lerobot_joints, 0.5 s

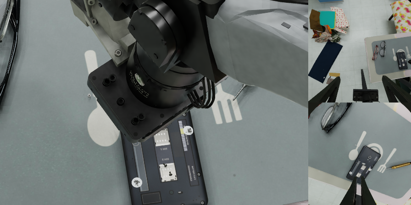R joints 38 101 74 -52 2 2, 291 -43 90, 18 9 -98, 59 -81 3, 11. L joints 14 77 98 -83 6 10, 278 311 308, 47 1 -88, 3 -100 1, 92. Camera 6 1 682, 43 -8 -90, -4 -100 7
{"right_j1.pos": 38.1, "right_j2.pos": 100.8, "right_j3.pos": 74.3, "right_j4.pos": -52.2, "right_j5.pos": 2.2, "right_j6.pos": 1.6, "right_grip.pos": 12, "left_j1.pos": 13.9, "left_j2.pos": 77.2, "left_j3.pos": 97.6, "left_j4.pos": -82.9, "left_j5.pos": 6.0, "left_j6.pos": 10.4, "left_grip.pos": 100}

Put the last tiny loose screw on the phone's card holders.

{"right_j1.pos": 37.8, "right_j2.pos": 121.6, "right_j3.pos": 101.0, "right_j4.pos": -61.7, "right_j5.pos": 0.0, "right_j6.pos": 0.6, "right_grip.pos": 18, "left_j1.pos": 13.9, "left_j2.pos": 77.2, "left_j3.pos": 97.6, "left_j4.pos": -82.9, "left_j5.pos": 6.0, "left_j6.pos": 10.4, "left_grip.pos": 100}
